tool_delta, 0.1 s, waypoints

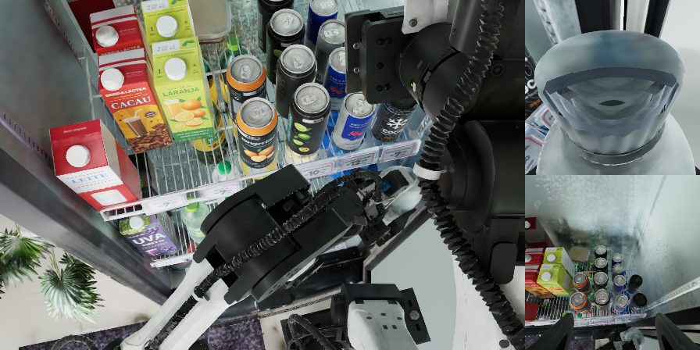R 120 363 291, -10 54 83, 99 -5 15, 74. L 226 793 273, 82 30 49, 51 1 -86, 74. Camera 1210, 0 93 36, 100 0 0

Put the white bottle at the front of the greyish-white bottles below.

R500499500500501499501 L486503507499511503460
